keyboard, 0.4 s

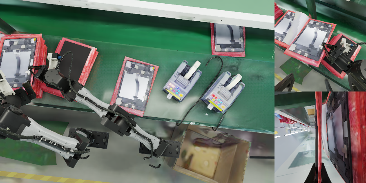R -480 1004 273, -91 15 40, 8 98 -17, 9. L -451 835 155, -27 71 65, 92 0 39, 93. Camera 1219, 0 99 17, 100 0 0

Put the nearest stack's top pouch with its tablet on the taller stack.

R> d1 f38 w1 l1 x9
